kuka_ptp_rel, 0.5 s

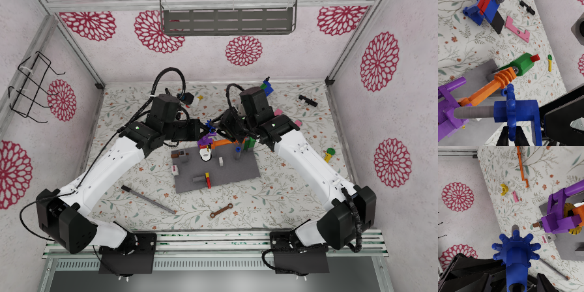R joints 29 90 81 -34 -28 69, 338 -21 269, 34 72 -60, -29 -53 -80, 35. L joints -31 90 78 -31 25 -30, 335 15 253, 35 -70 -62, -35 -71 61, 6. Camera -42 -35 905, 44 1 -90, -1 -100 -2

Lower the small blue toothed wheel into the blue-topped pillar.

R: PTP_REL {A1 0.08, A2 0.02, A3 0.00, A4 0.07, A5 0.04, A6 0.06}
R: GRIP(35.3)
L: PTP_REL {A1 0.00, A2 0.00, A3 0.00, A4 0.00, A5 -0.12, A6 0.00}
L: GRIP(0.0)
